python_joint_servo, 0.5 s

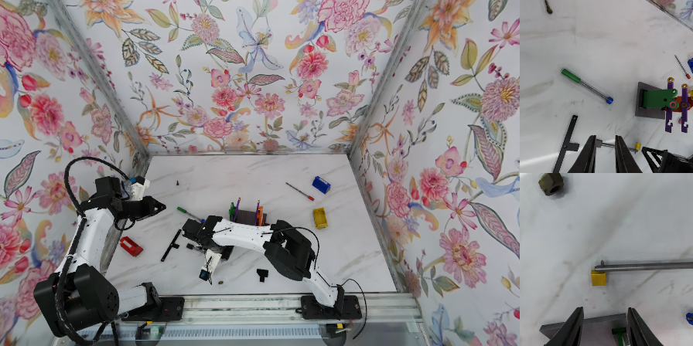R joints 67 124 99 -63 8 -90, 186 82 60, 15 -1 -99, 38 92 5, 43. L joints 19 74 61 -53 35 3, 301 305 191, 50 -44 -75, 0 -86 50, 19. Camera -120 -61 901, 64 0 -77, -1 -100 0
right.servo_j([1.175, 2.164, 1.734, -1.093, 0.147, -1.574])
right.gripper.move(0.043)
left.servo_j([0.331, 1.293, 1.061, -0.921, 0.618, 0.052])
left.gripper.move(0.019)

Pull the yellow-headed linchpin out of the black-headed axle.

right.servo_j([1.184, 2.191, 1.710, -1.080, 0.158, -1.590])
left.servo_j([0.331, 1.293, 1.058, -0.918, 0.620, 0.054])
left.gripper.move(0.020)
